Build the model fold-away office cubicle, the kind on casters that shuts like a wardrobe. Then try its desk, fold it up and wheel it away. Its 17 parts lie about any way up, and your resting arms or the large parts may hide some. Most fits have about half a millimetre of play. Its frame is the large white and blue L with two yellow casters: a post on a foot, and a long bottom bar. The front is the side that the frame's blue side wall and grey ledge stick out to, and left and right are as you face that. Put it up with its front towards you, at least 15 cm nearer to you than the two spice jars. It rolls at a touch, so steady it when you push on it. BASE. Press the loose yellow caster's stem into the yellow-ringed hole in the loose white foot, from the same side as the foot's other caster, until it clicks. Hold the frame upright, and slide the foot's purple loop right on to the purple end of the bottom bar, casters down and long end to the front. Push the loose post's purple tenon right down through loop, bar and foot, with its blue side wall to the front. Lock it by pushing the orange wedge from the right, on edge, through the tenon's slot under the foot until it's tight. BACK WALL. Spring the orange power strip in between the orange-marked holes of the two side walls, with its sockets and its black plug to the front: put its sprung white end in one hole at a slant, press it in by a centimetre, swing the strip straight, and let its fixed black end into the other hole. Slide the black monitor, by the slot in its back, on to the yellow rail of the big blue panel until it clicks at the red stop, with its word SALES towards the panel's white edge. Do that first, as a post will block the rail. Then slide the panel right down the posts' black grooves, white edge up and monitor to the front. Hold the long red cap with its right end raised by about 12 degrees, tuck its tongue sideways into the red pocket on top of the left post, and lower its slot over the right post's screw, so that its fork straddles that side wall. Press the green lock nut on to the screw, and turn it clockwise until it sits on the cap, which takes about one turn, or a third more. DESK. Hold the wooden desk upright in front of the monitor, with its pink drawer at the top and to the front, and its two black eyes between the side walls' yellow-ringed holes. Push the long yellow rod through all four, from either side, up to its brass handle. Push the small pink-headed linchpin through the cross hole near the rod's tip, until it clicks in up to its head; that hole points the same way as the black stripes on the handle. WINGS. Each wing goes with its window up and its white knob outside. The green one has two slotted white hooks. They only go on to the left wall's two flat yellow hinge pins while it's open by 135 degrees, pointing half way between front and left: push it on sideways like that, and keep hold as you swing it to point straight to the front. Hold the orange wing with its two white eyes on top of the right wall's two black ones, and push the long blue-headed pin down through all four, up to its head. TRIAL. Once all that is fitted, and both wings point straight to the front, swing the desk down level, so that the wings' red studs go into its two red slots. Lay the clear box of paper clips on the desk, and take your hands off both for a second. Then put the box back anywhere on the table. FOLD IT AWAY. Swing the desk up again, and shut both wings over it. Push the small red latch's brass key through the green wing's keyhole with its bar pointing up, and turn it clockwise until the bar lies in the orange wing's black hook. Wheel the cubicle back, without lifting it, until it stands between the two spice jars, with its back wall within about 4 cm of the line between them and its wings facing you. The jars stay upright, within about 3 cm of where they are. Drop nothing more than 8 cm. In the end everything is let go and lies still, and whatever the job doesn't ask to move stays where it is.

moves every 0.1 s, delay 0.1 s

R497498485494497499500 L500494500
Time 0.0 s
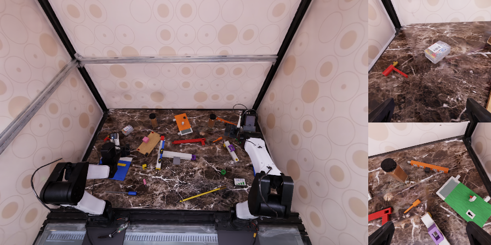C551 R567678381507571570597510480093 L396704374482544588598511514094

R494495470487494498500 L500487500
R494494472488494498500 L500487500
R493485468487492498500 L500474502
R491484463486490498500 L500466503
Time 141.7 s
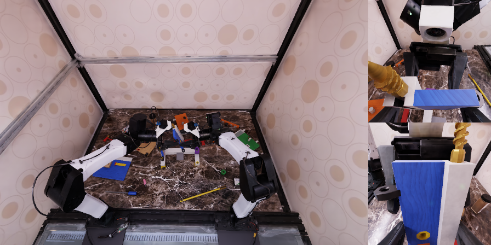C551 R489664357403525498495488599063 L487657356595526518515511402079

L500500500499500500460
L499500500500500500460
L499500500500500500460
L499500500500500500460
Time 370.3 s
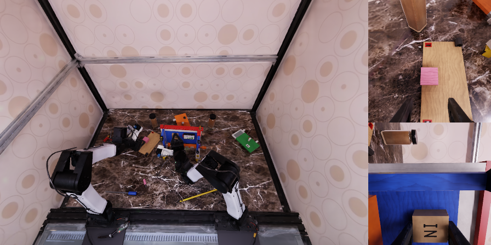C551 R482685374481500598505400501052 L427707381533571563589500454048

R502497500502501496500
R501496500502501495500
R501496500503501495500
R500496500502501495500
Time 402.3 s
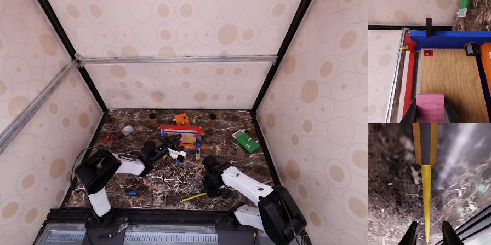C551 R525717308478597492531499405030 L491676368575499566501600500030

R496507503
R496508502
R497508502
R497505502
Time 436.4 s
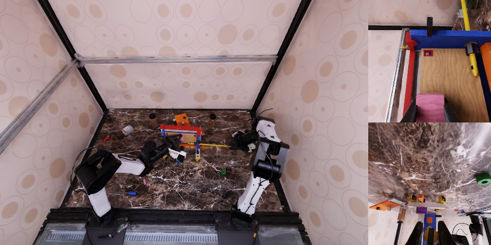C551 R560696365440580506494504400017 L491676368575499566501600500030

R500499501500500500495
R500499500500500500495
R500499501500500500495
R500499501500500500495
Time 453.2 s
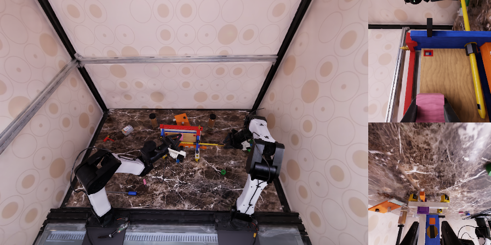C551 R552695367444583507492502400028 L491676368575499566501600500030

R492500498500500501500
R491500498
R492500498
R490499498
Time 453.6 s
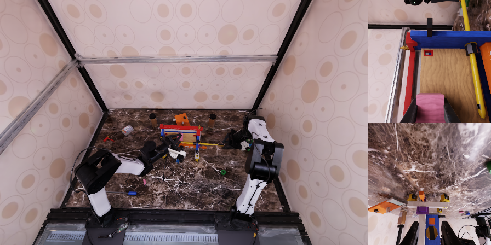C551 R550696367444583506492501400028 L491676368575499566501600500030

R490498498502500501500
R491498498
R494496499
R496495500
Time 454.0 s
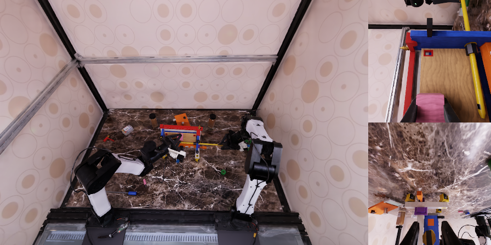C551 R549697366444582505492500400028 L491676368575499566501600500030

R497495500
R497495499
R497495499
R497495499
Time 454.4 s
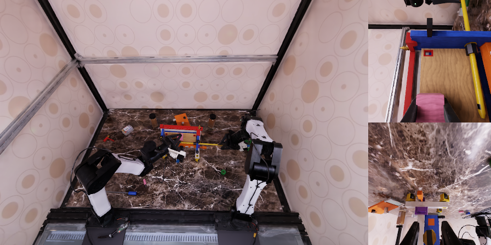C551 R548696366444582506492502400028 L491676368575499566501600500030

R498497500
hold
hold
hold
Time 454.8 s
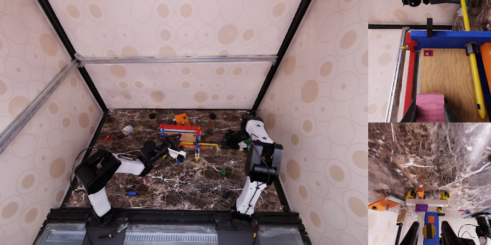C551 R548695366443582507492503400028 L491676368575499566501600500030

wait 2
R500501500500500500495
R500501500500500500495
R500501500500500500495
R500500500500500500495
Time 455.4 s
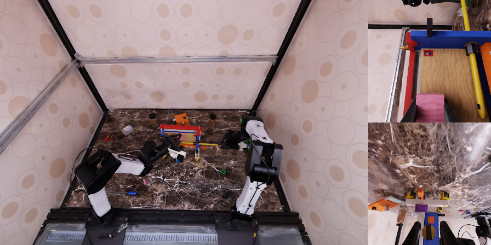C551 R548695366443582507492503400023 L491676368575499566501600500030

R500500500500500500495
R500500500500500500495
R500500500500500500495
R500500500500500500495
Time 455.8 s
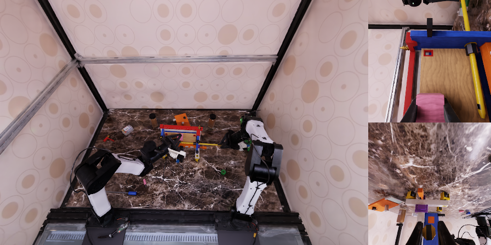C551 R548695366443582507492503400016 L491676368575499566501600500030

R500500500500500500495
R500500500499500500495
R500500500499500500495
R500500500500500500495
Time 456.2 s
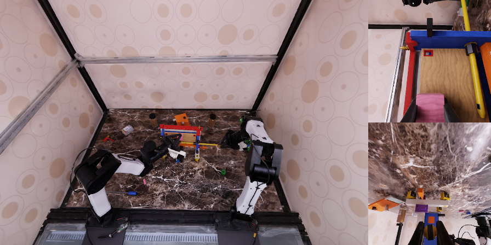C551 R548695366443582507492503400014 L491676368575499566501600500030

R500500500499500500509
hold
hold
hold
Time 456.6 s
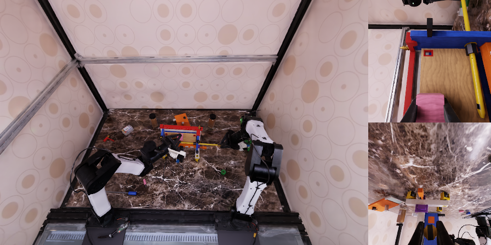C551 R548695366443582507492503400015 L491676368575499566501600500030

hold
hold
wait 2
R500500501
R501499501
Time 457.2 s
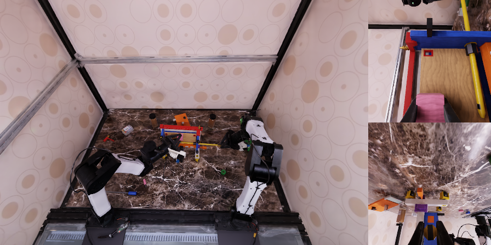C551 R548695366443582507492502400015 L491676368575499566501600500030

R500499501
R500498500
R500498500
R500497500
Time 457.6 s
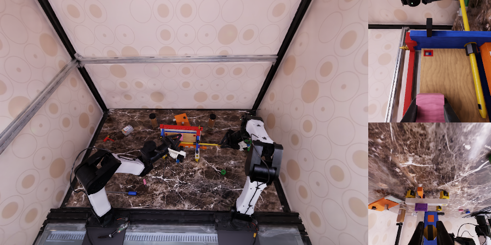C551 R548694366443582507492502400015 L491676368575499566501600500030

R501498500
hold
hold
hold
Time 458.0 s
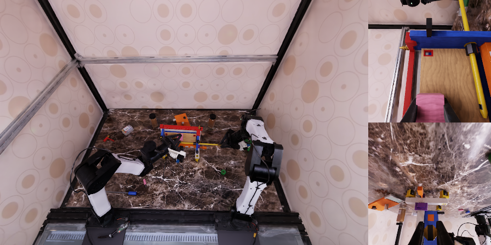C551 R548694366443582506492502400015 L491676368575500566501600500030

R498499500
R495498500
R494498500
R492498501
R492498501
R494498501
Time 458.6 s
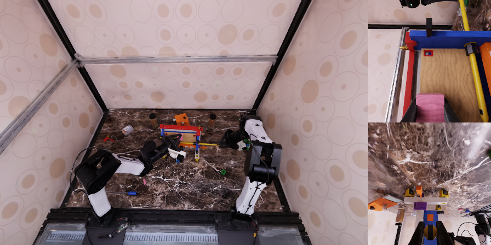C551 R546694366443582505492501400014 L491676368575500566500600500030

R493498501
R492498502
R493498502
R492498501
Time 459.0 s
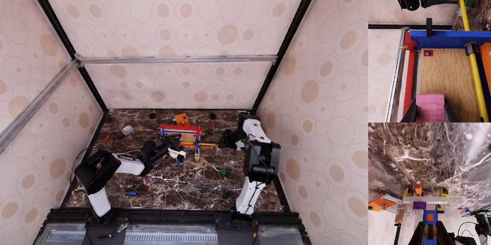C551 R543694366443582504492500400014 L491676368575500566500600500030

R492498501503501500500
R493498501503501500500
R493497501503501501500
R493497501503501501500
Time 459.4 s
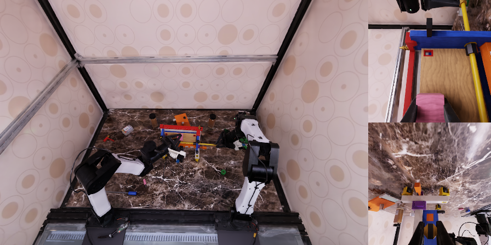C551 R541694366443582504493500400014 L491676368575499566500600500030

R493497501503501501500
R492497501503501500500
R491496501503501500500
R493496501504501500500
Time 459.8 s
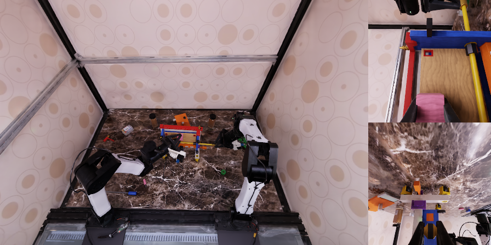C551 R539694366443582504493499400014 L491676368575499567500600500030

R493497501504501500500
R493497501504501500500
R494497501503501500500
R493497501503501501500
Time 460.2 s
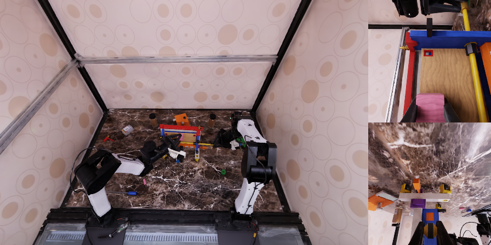C551 R536694366443582504493500400014 L491676368575499567501600500030

R493497501503502501500
R494497501503502501500
R495497501503501500500
R497496501503501500500
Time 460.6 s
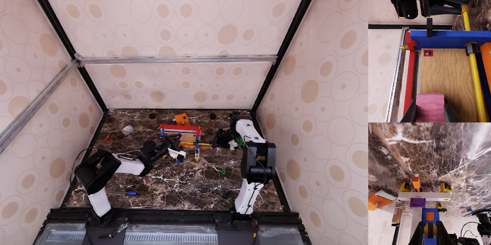C551 R535694367443582504493500400014 L491676368575499567501600500030

R498496501503501501500
R498497501503501501500
R498497501503501500500
R499497501
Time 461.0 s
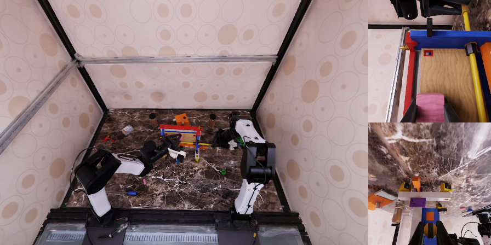C551 R535694367443582505492501400014 L491676368575499567501600500030

R499497501
R499497501
R500498501
R500498500
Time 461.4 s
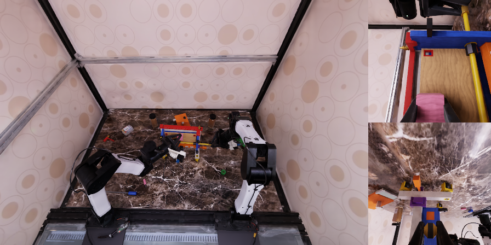C551 R534694367444582506492502400014 L491676368575499566501600500030

hold
hold
hold
hold
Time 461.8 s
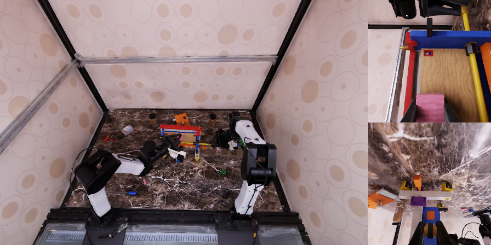C551 R534694367444582507492502400014 L491676368575499566501600500030

hold
R497499501
R495499501
R493498501
R491499501
R491499501
R491500501
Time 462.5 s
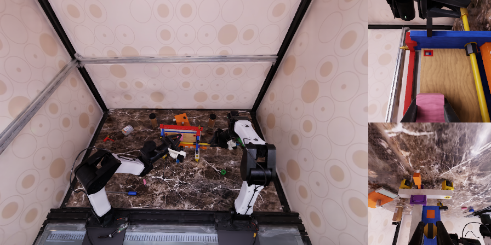C551 R532693367444582507492503400014 L491676368575499566500600500030

R492500501
R490500501
R487500500
R485500500
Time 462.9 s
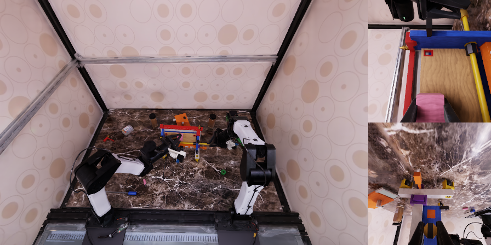C551 R532693367445583507490502400014 L490676368575499567500600500030

R500500500500500500500
R500500500
hold
hold
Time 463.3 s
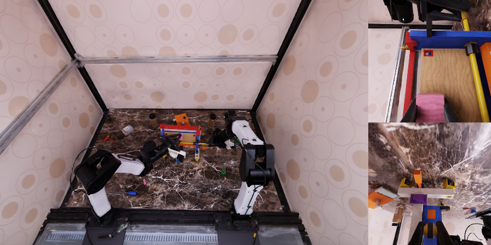C551 R530693367445583507491503400015 L490676368575499567501600500030

R501500499500501500500 L501500501500502500490
R501500499500502500500 L501500502
L501500502
L501500502
L501500502
L501500502
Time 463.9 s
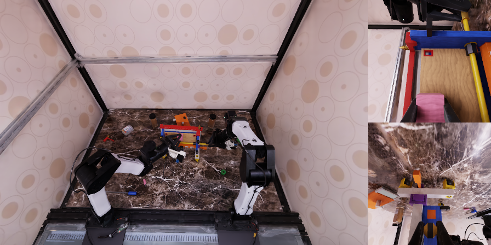C551 R530693367445583508490502401015 L490676368575500566501600500030

L501500502
hold
hold
hold
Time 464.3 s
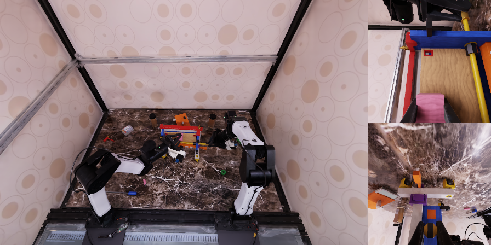C551 R531693367445583508489502401015 L491676368576500565501600500030

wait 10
R497500500
R495500500
R494501500
R492501500
R490501500
R489501500
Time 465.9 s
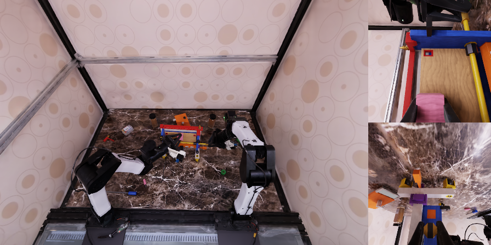C551 R530693367446583509489503401015 L491676369576499565501600500030

R490501500
R490501500
R491501500
R490501500
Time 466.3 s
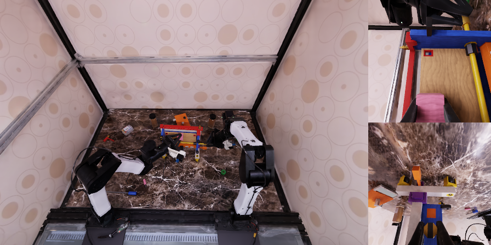C551 R527693367446583509489503401015 L491676369576499565501600500030

R490501500
R488501500
R486501500
R485501500
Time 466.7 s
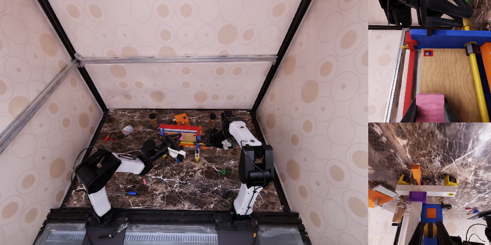C551 R526693367446584509489504401015 L491675369576499565501600500030

R484501500
R483500500
R483500500
R485501500
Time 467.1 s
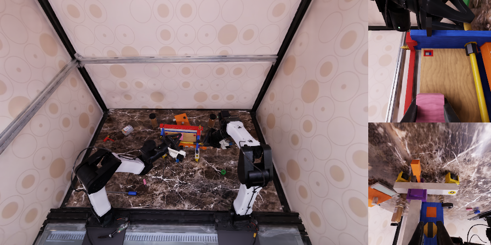C551 R523693368446584509490505401014 L491675369576499565500600501030

R486501500
R485501500
R486501500
R488501500
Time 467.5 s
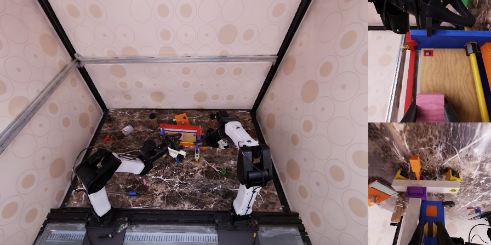C551 R521693368447584510489505401014 L491675369576499565501600501030

R490501500
R491501500
R491501499
R491501500
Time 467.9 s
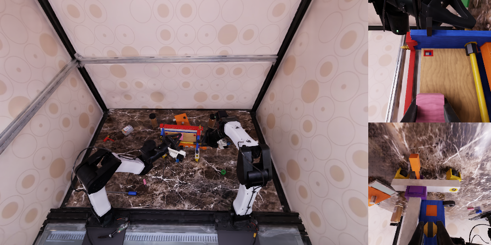C551 R521693368447584510489505401014 L491675369576499565501600501030

R492501500
R493501499
R500500500500500500500
hold
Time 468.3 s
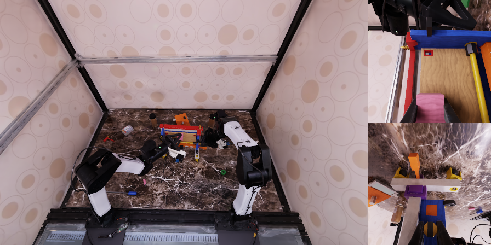C551 R520693368447584510488504401015 L491675369576499565501600501030

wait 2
L500501500500501500522
L500500500500501500522
L500500500500501500520
hold
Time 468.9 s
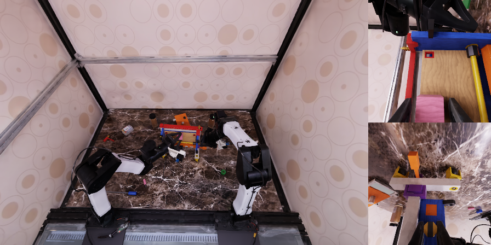C551 R519693368446584509489504401014 L491675368576499565502600499050

R503501501
R503501501
R503501501
R503501501
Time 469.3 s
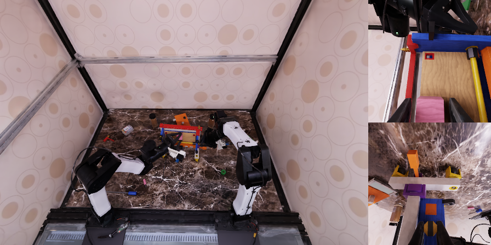C551 R519693368446584509489504401014 L491675368577499564502600499051

R502501501 L494501496
L489501492
L481501485
L474498479
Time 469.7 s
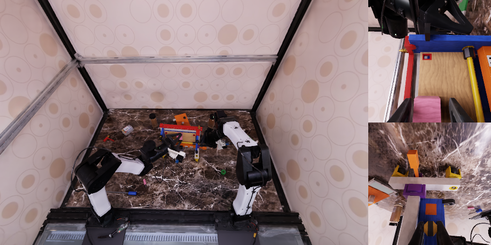C551 R519693368446584509489504401014 L490678366577502564499600498051

L470493477
L469492477503499498500
L469494476499496497500
L468496476495493495500
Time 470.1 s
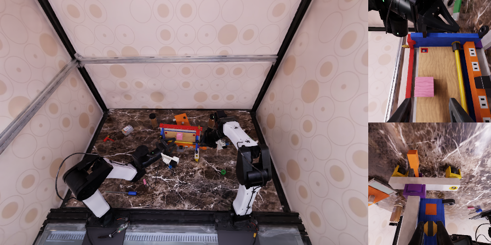C551 R519693368446584509489504401014 L481678359577502564499600498051

L473498481490487493500
L477504487485483491500
L481511492480480491500
L479518494477478492500
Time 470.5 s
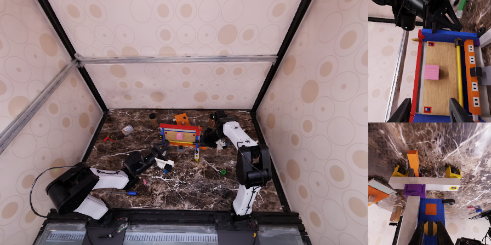C551 R519693368446584509489504401014 L476675353570502571507599490051

L477520497477476492500
L476522497476475492500
L475524496476475492500
L475524496476474492500
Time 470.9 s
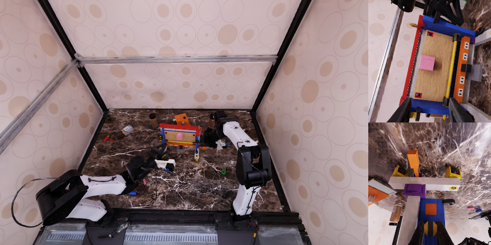C551 R519693368446584509489504401014 L473678350556512582518595473051

L475520496477474492500
L476518496478474492500
L477514496479474491500
L477514495479474491500
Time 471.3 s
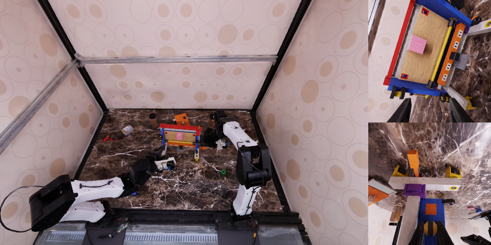C551 R519693368446584509489504401014 L469682348541527587532586459051

L476515493479474492500
L475516492479474492500
L474516490479474493500
L474516490480474493500
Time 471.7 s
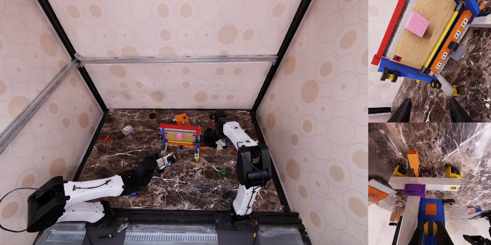C551 R519693368446584509489504401014 L466684347525542587548573451051

L474515489480475493500
L474517488480475494500
L474519487479475495500
L474520486479475495500
